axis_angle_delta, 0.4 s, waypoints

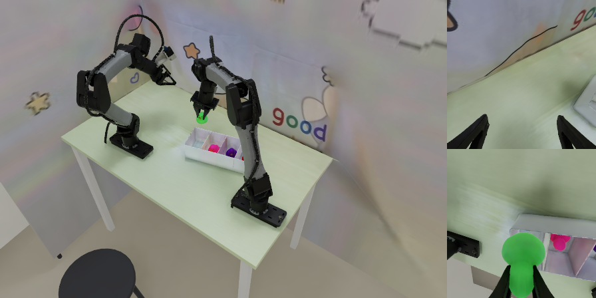R 183 63 156, -9 19 -98, 23 -95 -21, 23. L 257 271 221, 60 -45 -66, -57 -82 5, 77. Camera -690 -594 1057, 60 38 -71, 53 -85 0

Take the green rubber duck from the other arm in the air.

right position: 4.4 4.1 0.0; rotation: 0.87 0.25 0.43 18.5; gripper: 1.9
left position: -0.4 -3.4 -2.0; rotation: -0.21 -0.58 -0.79 18.7; gripper: 7.6
